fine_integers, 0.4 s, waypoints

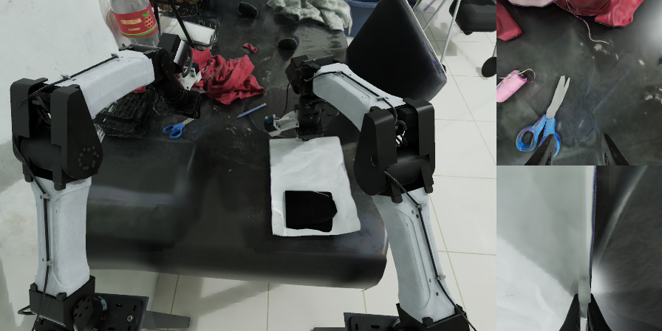R 482 -145 25, 11 -8 -99, 99 8 10, 9. L 521 194 65, 31 -8 -95, -26 -97 0, 45. Camera 3 -30 615, 53 6 -84, 7 -100 -3
48166,-14531,2503,20428,22074,249,859,52130,19396,6550,30303,-3922,5045,4548

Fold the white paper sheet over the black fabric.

44859,-14930,10165,20514,21988,102,0,52121,19396,6527,30309,-3923,5019,4578
